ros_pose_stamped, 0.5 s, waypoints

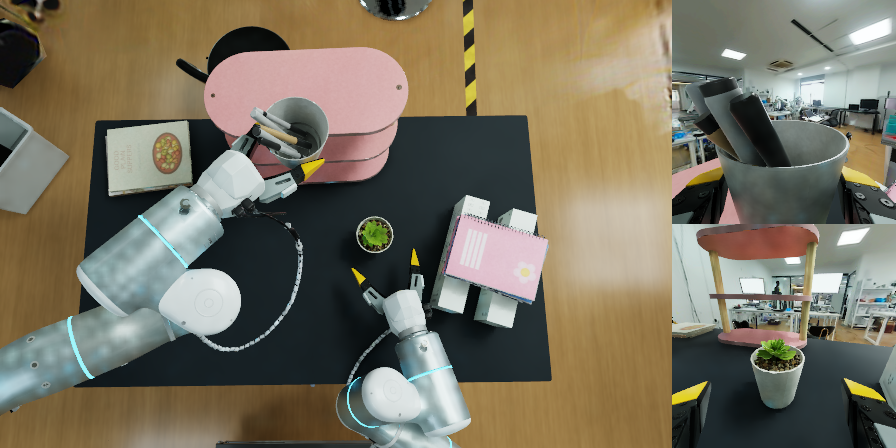R 768 -178 88, 92 31 -26, 32 -95 1, 139. L 939 8 437, 72 -66 -21, -68 -74 1, 109. Camera 645 -67 1207, 18 0 -98, 2 -100 0
right_pose: {position: {x: 0.7684, y: -0.1775, z: 0.0882}, orientation: {x: -0.783, y: -0.130, z: -0.601, w: 0.096}}
right_gripper: {position: 0.1390}
left_pose: {position: {x: 0.9388, y: 0.0077, z: 0.4374}, orientation: {x: 0.725, y: -0.280, z: 0.585, w: 0.232}}
left_gripper: {position: 0.1094}

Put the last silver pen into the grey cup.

right_pose: {position: {x: 0.7684, y: -0.1775, z: 0.0880}, orientation: {x: -0.783, y: -0.130, z: -0.601, w: 0.096}}
right_gripper: {position: 0.1395}
left_pose: {position: {x: 0.9516, y: -0.0022, z: 0.4532}, orientation: {x: 0.720, y: -0.281, z: 0.591, w: 0.231}}
left_gripper: {position: 0.0691}
